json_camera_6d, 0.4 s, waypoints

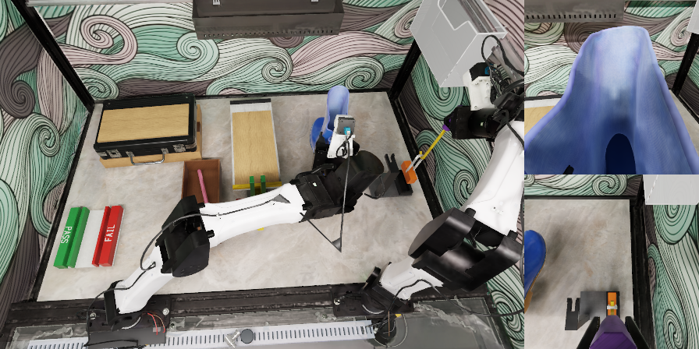R 435 -123 706, -5 -21 98, 100 -5 4, 20. L 168 -88 738, 5 -75 66, 100 5 -2, 50. Camera 853, -1 -52 -85
{"right": {"position": [0.435, -0.123, 0.706], "rotation": [-0.044, -0.976, -0.214, 0.998, -0.053, 0.037], "gripper": 0.020}, "left": {"position": [0.168, -0.088, 0.738], "rotation": [0.013, -0.665, -0.747, 0.999, 0.047, -0.025], "gripper": 0.050}}

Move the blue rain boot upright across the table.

{"right": {"position": [0.435, -0.123, 0.706], "rotation": [-0.044, -0.976, -0.215, 0.998, -0.053, 0.037], "gripper": 0.000}, "left": {"position": [0.167, -0.084, 0.741], "rotation": [0.037, -0.671, -0.741, 0.998, 0.060, -0.004], "gripper": 0.007}}
